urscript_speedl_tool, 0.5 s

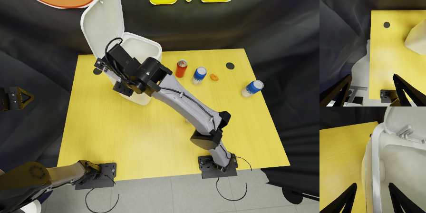R -131 454 291, -41 76 50, 42 -33 84, 70. L -480 406 180, -6 87 48, 100 2 8, 92. Camera 717, 3 94 35, 100 -3 0

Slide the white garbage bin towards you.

speedl(in_tool([0.002, 0.000, -0.003, -0.01, 0.02, 0.00]), a=5) # right
rq_move(61) # right
speedl(in_tool([0.000, 0.000, 0.000, 0.00, 0.00, 0.00]), a=5) # left
rq_move(0) # left
